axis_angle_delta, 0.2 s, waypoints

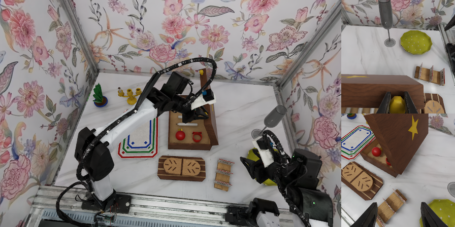R 170 -231 241, 67 46 -58, 57 -82 1, 56. L 311 -67 273, 7 -84 -54, -100 -9 1, 17. Camera -101 41 899, 54 4 -84, 9 -100 2

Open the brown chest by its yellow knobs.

right position: 0.0 0.0 0.0; gripper: 5.6
left position: 0.6 -4.5 1.7; rotation: -0.92 -0.33 -0.22 5.2; gripper: 1.3
